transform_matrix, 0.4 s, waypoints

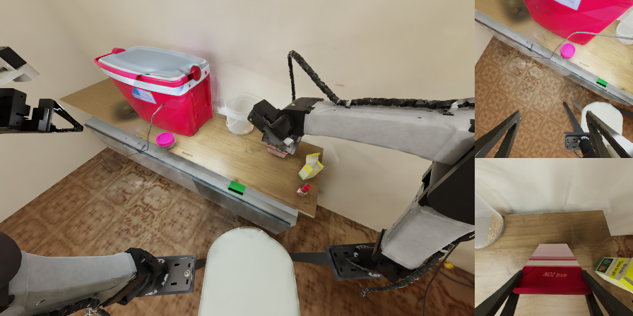R 390 -107 131, 56 -37 -74, -55 -83 0, 80. L 281 476 306, 48 0 -88, 0 -100 0, 93. Camera 38 92 511, 58 -5 -81, -5 -100 3
right matrix: 0.617 -0.553 0.560 0.390 -0.410 -0.833 -0.371 -0.107 0.672 -0.001 -0.741 0.131; gripper: 0.080
left matrix: 0.877 0.001 0.480 0.281 0.002 -1.000 -0.001 0.476 0.480 0.001 -0.877 0.306; gripper: 0.093

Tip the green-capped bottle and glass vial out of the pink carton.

right matrix: 0.475 -0.566 0.673 0.331 -0.322 -0.824 -0.466 -0.076 0.819 0.004 -0.574 0.106; gripper: 0.078
left matrix: 0.877 0.001 0.480 0.281 0.002 -1.000 -0.001 0.476 0.480 0.002 -0.877 0.306
